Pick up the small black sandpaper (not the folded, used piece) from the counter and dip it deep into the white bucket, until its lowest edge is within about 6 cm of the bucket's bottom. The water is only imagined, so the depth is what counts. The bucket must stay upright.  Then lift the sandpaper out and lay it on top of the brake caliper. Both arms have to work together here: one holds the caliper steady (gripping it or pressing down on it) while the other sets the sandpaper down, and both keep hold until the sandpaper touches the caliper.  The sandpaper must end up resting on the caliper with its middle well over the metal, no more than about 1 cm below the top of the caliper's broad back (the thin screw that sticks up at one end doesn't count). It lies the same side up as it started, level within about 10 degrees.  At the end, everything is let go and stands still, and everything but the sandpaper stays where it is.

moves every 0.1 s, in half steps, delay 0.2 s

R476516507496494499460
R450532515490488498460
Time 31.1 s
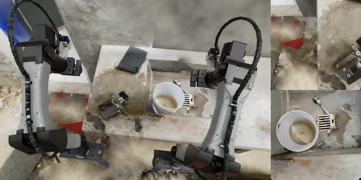C561 R574641337506589546599500488093 L435643352504590543600500491093

R432544522489484497473
R450532518492490497494
R456534521493494496500
R452536525493492496500
R437546528489488497500
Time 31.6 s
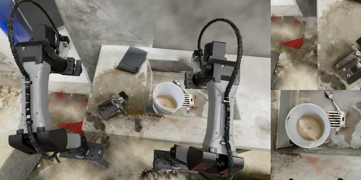C561 R563647339501591541600499499049 L435643352504590543600500491093

R454538525492492497500
R456538526490494496500
R449538525492492494500
R435546528489488494500
R452540522490492496500
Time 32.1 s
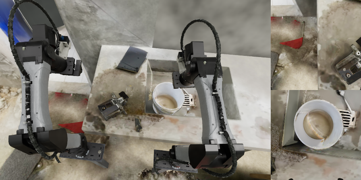C561 R552654343499594535600498509049 L435643352504590543600500491093

R455540522490494496500
R449540522490492496500
R435546525490486496500
R450538521492490497500
R452538522492490497500
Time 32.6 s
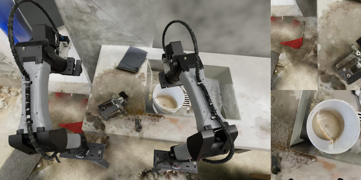C561 R540662347497596527598497519049 L435643352504590543600500491093

R446536522490490496500
R430544526490486496500
R443532525493488496500
R447526526494490497500
R443524528494488497500
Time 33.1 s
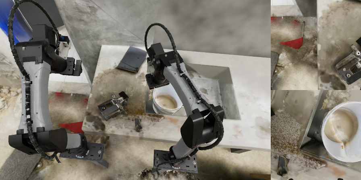C561 R528672350497598518595498530049 L435643352504590543600500491093

R429532530492486497500
R442530521492488497500
R443534519490488498500
R440532519490488498500
R428536523490484498500
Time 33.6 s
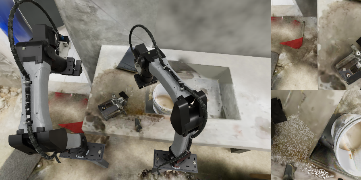C561 R516679355497599512592498539049 L435643352504590543600500491093

R442532512489486497500
R445538507486486497500
R443538511486486497500
R435542513484482498500
R446540505484484496500
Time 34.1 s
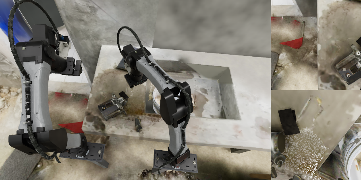C561 R505686360498600508589498546049 L435643352504590543600500491093

R459540495484486496500
R470534493487490496500
R472530494490492496500
R473528495490494496500
R477528494490494496500
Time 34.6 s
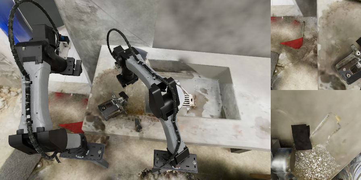C561 R495693364498600503585500552049 L435643352504590543600500491093

R482524493490496496500
R487520490490496496500
R487518490492496497500
R486518489492496497500
R486520489492496497500
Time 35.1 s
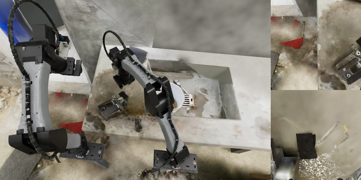C561 R491698365499600502584500554049 L435643352504590543600500491093

R487518490493498496500
R492516489493498496500
R496510490493498496500
R499508490493498496500
R499508490493500496500
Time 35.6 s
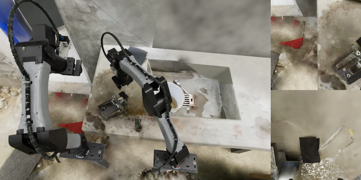C561 R489699365499600501584500555049 L435643352504590543600500491093

R502508487493500496500
R502508487493500496500
R502506490
R500502494
hold
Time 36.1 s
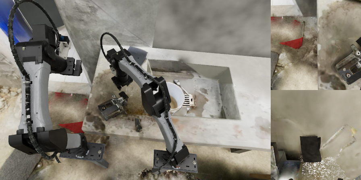C561 R489700364500600499583500555049 L435643352504590543600500491093

hold
hold
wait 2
R494522503494498497500
R489544503487498493500
R489562500483496489500
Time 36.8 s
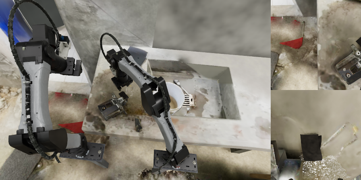C561 R489700364501600498583500555049 L435643352504590543600500491093

R494568491482496487500
R502550484483496489500
R504532487490498493500
R506520492
R507518493
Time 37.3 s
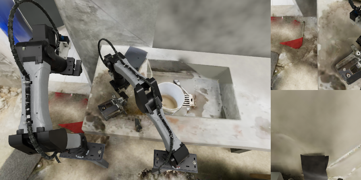C561 R486712365507599489583501556049 L435643352504590543600500491093

R507522493
R503516497
R501514501
R500512503
R501514501
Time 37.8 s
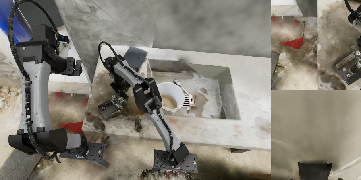C561 R487716363508599487583500556049 L435643352504590543600500491093

R501512501
R500508500
R500502500
hold
hold
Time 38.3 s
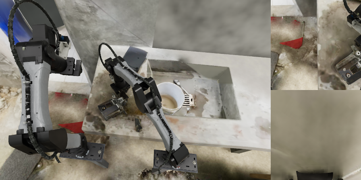C561 R487718364508599488583500556049 L435643352504590543600500491093

R503500497
R503500497
R503500497
hold
hold
hold
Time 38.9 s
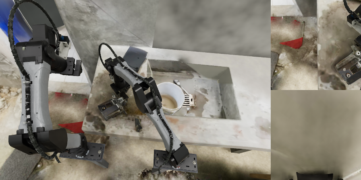C561 R487718364507599488583501556049 L435643352504590543600500491093

hold
hold
R503500497499500499495
R503500497499500499495
R503500497499500501490
R501500499499500501490
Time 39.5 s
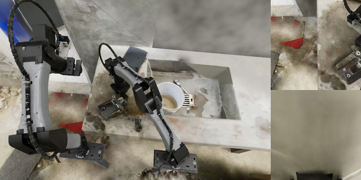C561 R487718364507599489583500556045 L435643352504590543600500491093

R501500499499500501490
R499500501500500500490
R500498503500500500490
R499498501500500500495
R499498501499500501495
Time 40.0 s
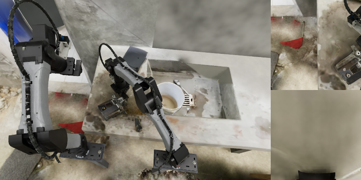C561 R487718363508599488583500556034 L435643352504590543600500491093

R499500501500500500495
R499498501500500500505
hold
R499500504
R499502504
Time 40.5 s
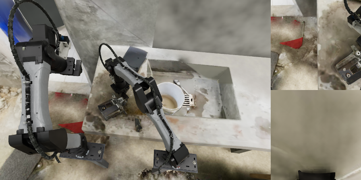C561 R487718363507599488583501556033 L435643352504590543600500491093

R501504501
R501504501
R503504500
hold
hold
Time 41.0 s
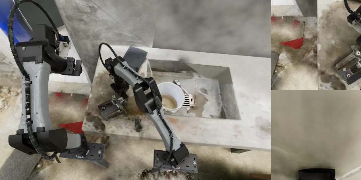C561 R487718363507599488583501556033 L435643352504590543600500491093

hold
R508474509506500503500 L509520492499498487460
R515446519510500507500 L517540483496496476460
R515440519511500509500 L521540482496496473460
R518412521520502514500 L523528483502494470460
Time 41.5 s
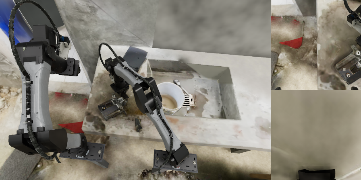C561 R487718363507599488582501557033 L435646352506591541600498491064

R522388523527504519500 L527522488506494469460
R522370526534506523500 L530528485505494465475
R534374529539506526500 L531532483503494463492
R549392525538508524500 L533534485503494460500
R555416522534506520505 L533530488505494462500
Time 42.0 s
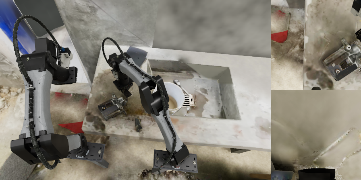C561 R492707364502600495583501556031 L438656347519591537598482496000

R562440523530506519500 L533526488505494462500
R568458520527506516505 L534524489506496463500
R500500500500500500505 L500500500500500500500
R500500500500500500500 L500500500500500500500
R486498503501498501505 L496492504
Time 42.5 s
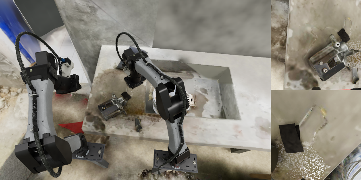C561 R506697364496600506586501551022 L442665343533587537593464502000

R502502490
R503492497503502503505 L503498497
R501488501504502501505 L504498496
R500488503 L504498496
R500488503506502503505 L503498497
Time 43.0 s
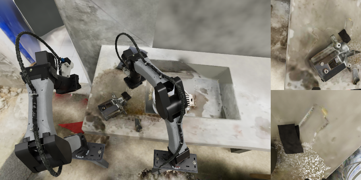C561 R504699364496600504585501553014 L441664344532587537594465502000

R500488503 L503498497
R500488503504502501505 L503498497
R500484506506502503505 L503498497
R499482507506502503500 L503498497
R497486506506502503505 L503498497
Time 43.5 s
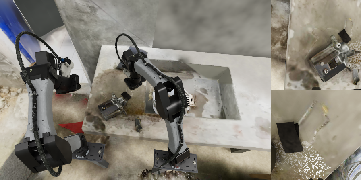C561 R504699363497600503585501553006 L441664344532587537594465502000

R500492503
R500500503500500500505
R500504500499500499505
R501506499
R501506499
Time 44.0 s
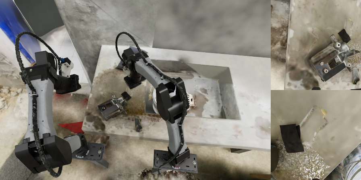C561 R504697364495600507585501552000 L441664344532587537594465502000

R479522498489496494540
R455538497482494487540
R436556498475490483532
R431572484468488478509
R458562471471490478505
R482556470476494481500
R497550472482498484500
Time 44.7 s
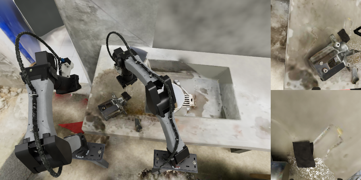C561 R493702367499600500583501556048 L442664343533587537593464502000

R497544480486498489500
R499550487489500489500
R500552486490498490500
R499548487493498493500
R499546487494498494500
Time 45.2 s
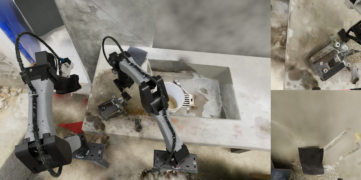C561 R491708365504600493582501557048 L442664343533587537593464502000

R499546487494498494500
R499542487494498494500
R496542490496496496500
R497544489494496494500
R499542487494496494500
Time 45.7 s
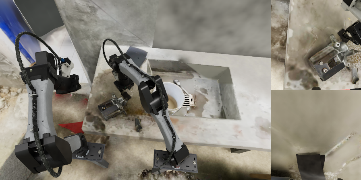C561 R492712364504600492583501556048 L442664343533587537593464502000

R497536489494496494500
R500536486493496493500
R500532486493496493500
R500532486493496493500
R500532486493496493500
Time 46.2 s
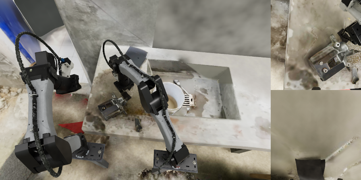C561 R491713365504600493583501556048 L442664343533587537593464502000

R499530487494498494500
R502520490496498496500
R503508497
hold
hold
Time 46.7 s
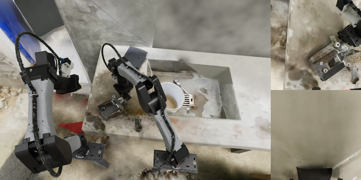C561 R491717363507599490582500558048 L442664343533587537593464502000

hold
R503502500499500499500
R504506501496500499500
R506506503
R507502504
R520498503497498500500
R531498506499496501500
R545500509500494503500
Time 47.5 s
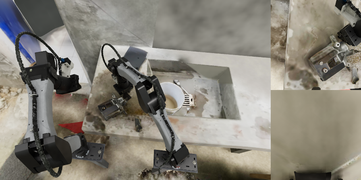C561 R491718363508599490581500558048 L442664343533587537593464502000

R559498512501494501500
R500500500500500500500
R500500500
R494500503
hold
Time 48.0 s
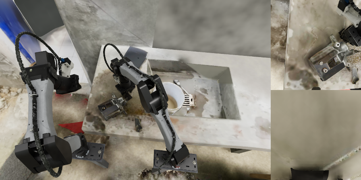C561 R494718363507599489580501560048 L442664343533587537593464502000

hold
R501496499
R504494496
R510496496
R516496499
R517496500
R520496500
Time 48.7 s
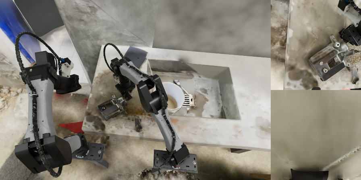C561 R494718363507599490580501559048 L442664343533587537593464502000

R524496502499498499500
R525496503
R531496503
R537496506
R538496507
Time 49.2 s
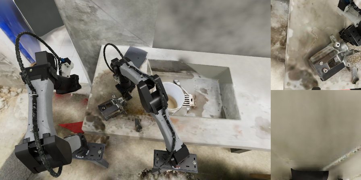C561 R494718363507599490580501560048 L442664343533587537593464502000

R540496509
R500500500500500500500
R500500500
hold
hold
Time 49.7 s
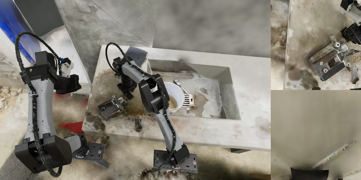C561 R496718364507599489580501560048 L442664343533587537593464502000

R501496501
R503492503
R508494506
R513494510
R513494510
R515494510
R520494514
R522494514
R524494516
R524494516
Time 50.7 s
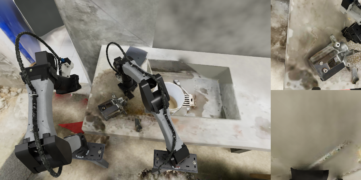C561 R497718365507599489580501560048 L442664343533587537593464502000

R522494514
R517494511
R513494507
R508494506
R507494504
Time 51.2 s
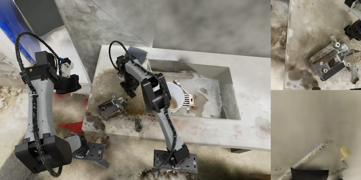C561 R500718367507599489580501560048 L442664343533587537593464502000

R507494504
R507494504
R507494504
R504494504
R503496503
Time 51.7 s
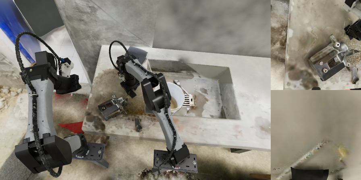C561 R501718367507599489580501560048 L442664343533587537593464502000

hold
hold
hold
R499484496511502509500
R499468493522502517500
R503456486534504526500
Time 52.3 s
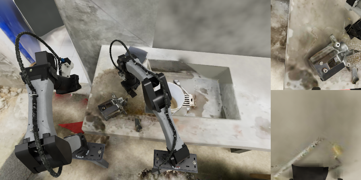C561 R501718368507599489580501560048 L442664343533587537593464502000

R503446489545504534500
R494440503555506542500
R487436513562506546500
R483438517565504546500
R484442515563504547500
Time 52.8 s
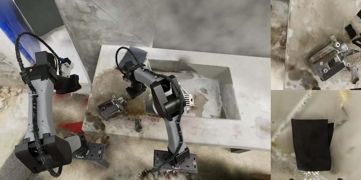C561 R508715358498600502580500559048 L442664343533587537593464502000

R484442515562504546500
R486438517563506547500
R484434515563504547500
R486430511563504547500
R480434522552504539500
